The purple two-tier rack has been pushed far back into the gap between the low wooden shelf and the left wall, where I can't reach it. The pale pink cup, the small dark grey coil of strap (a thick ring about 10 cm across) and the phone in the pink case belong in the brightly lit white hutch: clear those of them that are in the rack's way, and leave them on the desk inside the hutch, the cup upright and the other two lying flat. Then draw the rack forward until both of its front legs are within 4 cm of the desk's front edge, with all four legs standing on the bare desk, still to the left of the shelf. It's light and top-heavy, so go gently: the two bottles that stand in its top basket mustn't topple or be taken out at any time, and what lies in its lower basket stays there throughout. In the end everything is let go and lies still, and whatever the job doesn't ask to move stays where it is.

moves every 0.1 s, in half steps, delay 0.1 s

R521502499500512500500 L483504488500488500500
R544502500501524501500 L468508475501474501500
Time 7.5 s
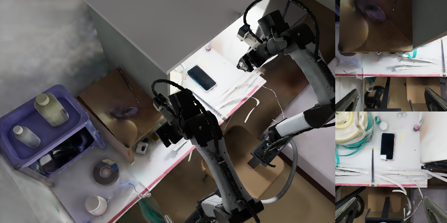C564 R578708411467589531571501571093 L505706342467588534573501568093

R581504496504540502500 L444518451501456501500
R606500491507550505500 L427524434500444503500
R626498486511560503500 L410526415501430507500
R634500482513564505500 L400526404503424509500
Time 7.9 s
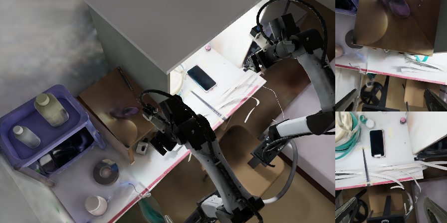C564 R591709411473588538583501555093 L497710334463589526558501582093

R620504482510560502500 L392530395504418510500
R604506485510554502500 L389530393502416511500
R574506489506540500500 L386534395504414513500
R554508491504532502500 L384538398505414514500
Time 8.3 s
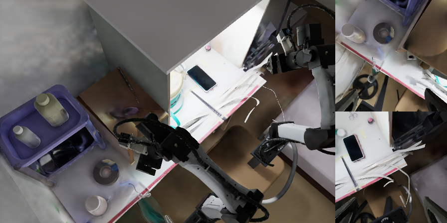C564 R610709408487585550597500526093 L481716318454589508519501598093

R531502496503520500500 L378550403504414513500
R514502498503510500500 L375556409505414514500
R504500499 L374562420505420514500
R504500499 L377564426506424516500
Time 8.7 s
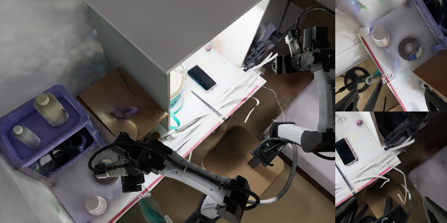C564 R615710408491585552599500517093 L463725302453588488475500597093

R504498499 L389570439502440514500
R504498499 L400570451501452513500
R503500497 L422568463498468510500
L440566468497478506500
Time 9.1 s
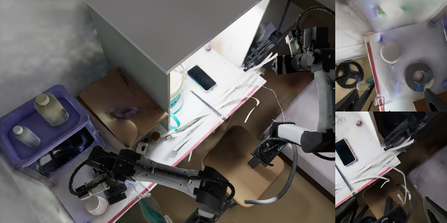C564 R615710407492585553599500516093 L447738294457587477449498586093

L463554472496486504500
L477546475494490500500
L487528480494492500500
L491516484494494500500
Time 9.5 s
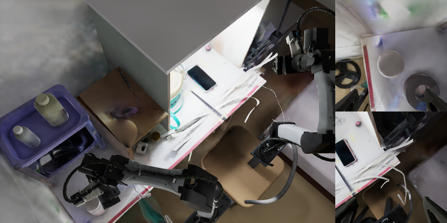C564 R616710407492584553599500515093 L441747292459588475444497583093

L498510486496494501500
L498506486496494501500
L501508486494494500500
L502506485494494500500
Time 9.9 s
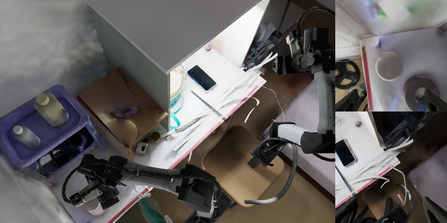C564 R616710407492584553599500515093 L440747292458587475444497582093

L502506487494496500500
L502506490
L500504494
hold
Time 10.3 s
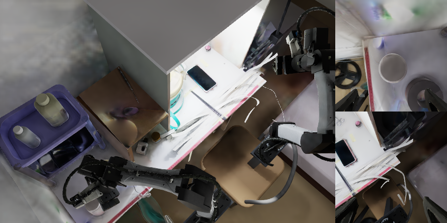C564 R616710407492584553599500515093 L441748290459587472442498582093

hold
hold
hold
L490514501503488503500
L477526502504478507500
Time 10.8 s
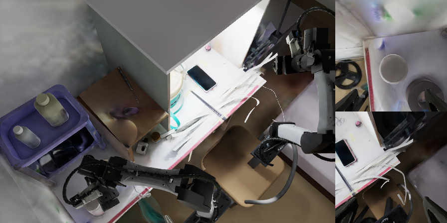C564 R616710407492584553599500515093 L440748290459586471441499581093

L466544504504478507500
L457550510504482507500
L463552504503488506500
L469552499503492506500
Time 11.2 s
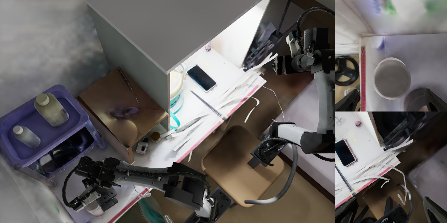C564 R616710407492584553599500515093 L437758289462587468434499575093

L479544495501496504500
L486542491
L492538491500498500500
L496532493499500499500
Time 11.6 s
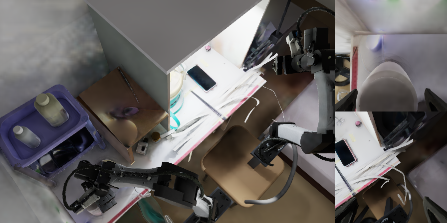C564 R616710407492584553599500515093 L435766288463587467432498573093

L496518496
L499508499
hold
hold
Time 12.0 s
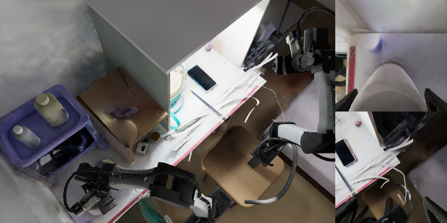C564 R616710407492585553599500515093 L434769288464587467431499572093

L500500500499502499495
L500500500499502499495
L500500500499502499491
L500500500499502499491
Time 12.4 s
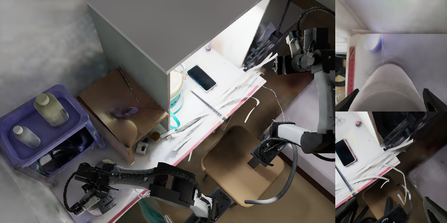C564 R616710407492585553599500515093 L434769288463587467431498572087

L500500500499502499491
L501500501500502500491
L500500500500500500491
L501500501500500500491
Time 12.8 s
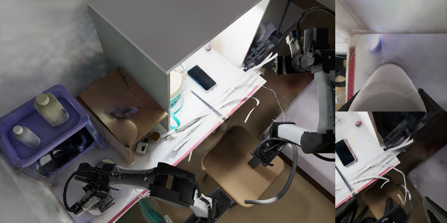C564 R616710407492585553599500515093 L434769288463587467431499573073

L501500501500500500491
L501500501500500500491
L500500503500500500491
L500500503500500500495
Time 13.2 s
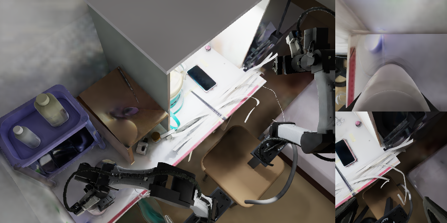C564 R616710407492585553599500515093 L434769287463587466431499573064

L500500503500500500495
L508488500500500494495
L520474498499500490506
L516456499499500493500
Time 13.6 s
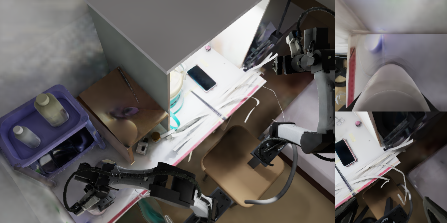C564 R616710407492585553599500515093 L435769287464587466431500573064

L508436503501500499500
L494426508503500506500
L481418509505500514500
L480426511505500517500
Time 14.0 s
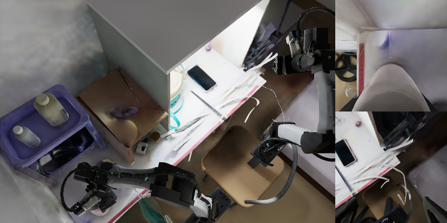C564 R616710407492585553599500515093 L437767287470589465431506573064

L484436506504500516500
L487444507505500514500
L484448506505500514500
L483446508504500516500
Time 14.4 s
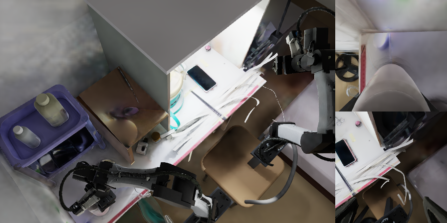C564 R616710407492585553599500515093 L437765287470589465431506573064

L483446508505500517500
L483452508505500514500
L487468507504500510500
L493488504
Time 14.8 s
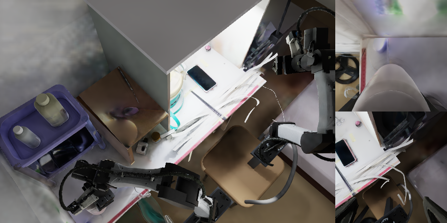C564 R616710407492585553599500515093 L435758287464587466431500573064

L501506501
L504510502
L503510503
L504510502
L503510500
L503510500
L503508500
L503508500
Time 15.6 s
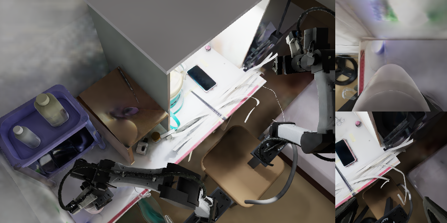C564 R616710407492585553599500515093 L435757288463587467431499573064

L503508500
L503508500
R478510485485504516500 L521496508503504494500
R454520471472508532500 L536482516507508493500
R424528462454510545500 L563456526513514493500
R398526455446508553500 L581424534517518498500
R377522453437506556500 L600404546521524505500
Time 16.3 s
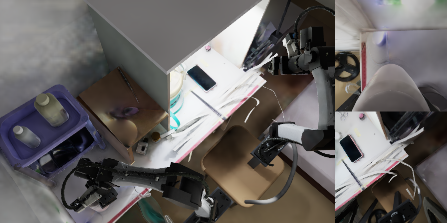C564 R610714405483590541598513512093 L441756290466589471434499575064

R366520450428506558500 L615404557522528506500
R356512445423508558500 L629424566521534505500
R353508445417508555500 L630438573521538505500
R351502442413508551500 L630452581525544509500
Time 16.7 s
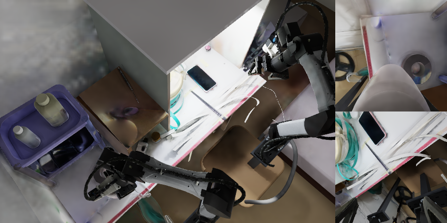C564 R590720400460591508592540502093 L458741300457589487446486583064

R351496445410508548500 L625458588529548514500
R355492444409508543500 L621462601535554520500
R355488446408508542500 L615462612539558524500
R365490448412506535500 L610462622548562529500
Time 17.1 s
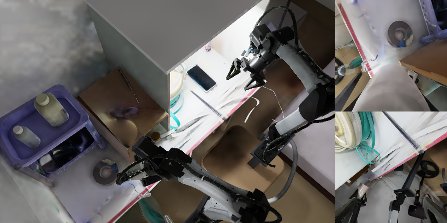C564 R568725393444577471583553481093 L481735314451586512472471592064

R376496449415504529500 L606458628555564530500
R400502448424502521500 L603446631565566532500
R420504452433500516500 L600432637572566534500
R445502458446500509500 L595420641579566536500
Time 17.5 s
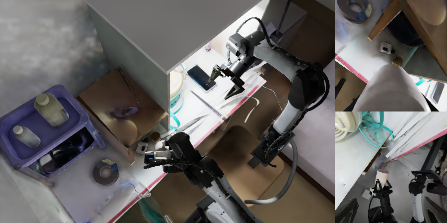C564 R550728386437555446577550461093 L502733331453573549511450586064

R462502465459500506500 L595408644585564536500
R478496474470502503500 L588410639584558531500
R488490481479502503500 L584408632582552530500
R493488487483502502500 L568422614571542527500
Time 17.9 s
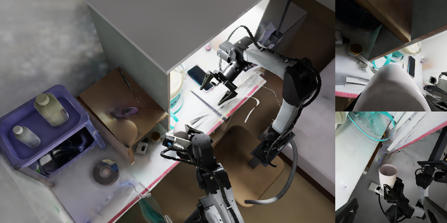C564 R544730383436544437576546454093 L519732349469550581542431559064

R495490488487500501500 L557436600563536524500
R498492489486500499500 L542452575547526519500
R498492489486500499500 L535462558538520514500
R498492489489500500500 L521448538533514513500
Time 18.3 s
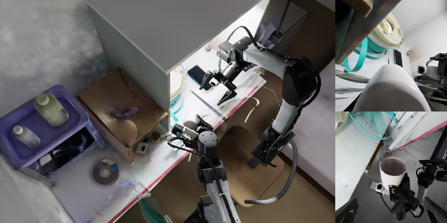C564 R544730382435542437575545453093 L528737361481537591554427541064

R500492489492500500500 L510434529532508511500
R502494493 L503432521531506510500
R502496496 L502440517527506508500
L502446514522504509500
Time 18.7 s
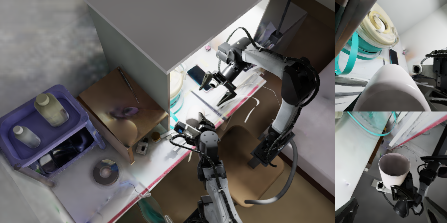C564 R543729381435539435575544451093 L530736363483532593556426536064

L502452514521504508500
L501456513517504506500
L501464510515504505500
L501472507511502503500
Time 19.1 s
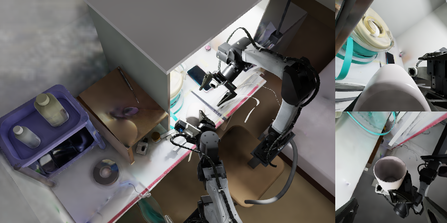C564 R544729381435539435575543450093 L530733364483527595559425531064

L501480504507502502500
L500488503
L499494501
L500494500
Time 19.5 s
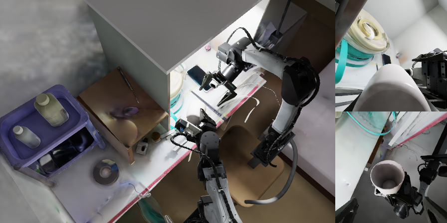C564 R544729381435539435575543450093 L530730365484523596560425528064

L499494501
L499494501
L499494501
L499496501
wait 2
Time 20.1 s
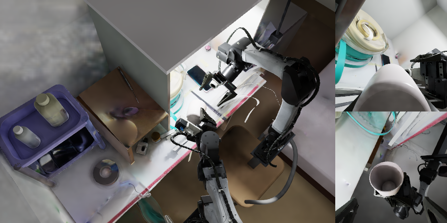C564 R544729381435539435575543450093 L530729365485522596560425527064

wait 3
R482498501503502500500
R462496500506504500500
R447494490508504503500
R440494482508504506500
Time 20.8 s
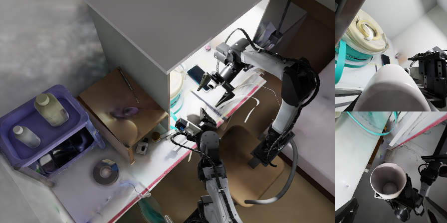C564 R541729380435540435576543451093 L530729365485523596560425527064

R444502472507504505500
R449510468504502504500
R457514472
R463514477503502503500
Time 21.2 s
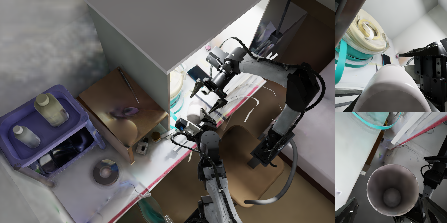C564 R534730372436540434576543452093 L530730365485523596560425528064

R471512483
R478510485504502502500
R485504495
R487498504506502503500
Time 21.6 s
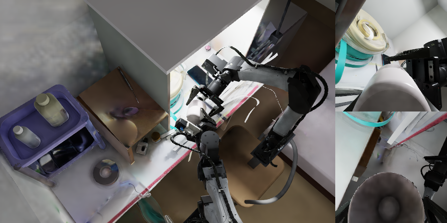C564 R531733367438540433578541452093 L530730365485523596560425528064

R490496510507502505495
R493498510507502505495
R493498510507502505491
R494498508507502505491
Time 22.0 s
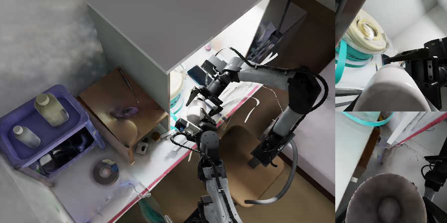C564 R530733366437540433577541452088 L530730365485523596560425528064

R495498507506502503491
R497498506504500502491
R498498504501500501491
R500500503500500500491
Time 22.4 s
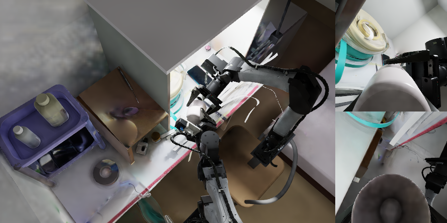C564 R530733367436540434577543453074 L530730365485523596560425528064

R499498501500500500491
R499498501501500501491
R499498501501500501491
R499498501501500501495
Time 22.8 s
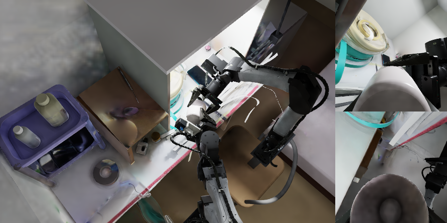C564 R530733367437541434577543452069 L530730365484523596560425528064

R499498501501500501495
R499498501501500501495
R499498501501500501506
hold
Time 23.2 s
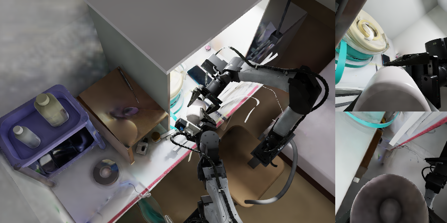C564 R530733367437541434577543452069 L530730365484523596560425528064

hold
hold
L501500499500500500529
L501500499500500500529
R499496501 L501504499500500500517
